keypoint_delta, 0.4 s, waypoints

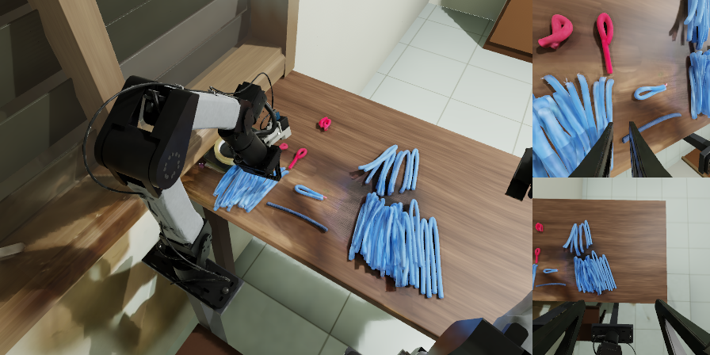R 399 427 292, 24 88 41, 85 1 -52, 92. L 20 686 543, 48 88 4, 73 -37 -57, 21. Camera 734, 0 79 62, 100 0 0

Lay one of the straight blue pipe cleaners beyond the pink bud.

R500500500 L512519520495502500501499495
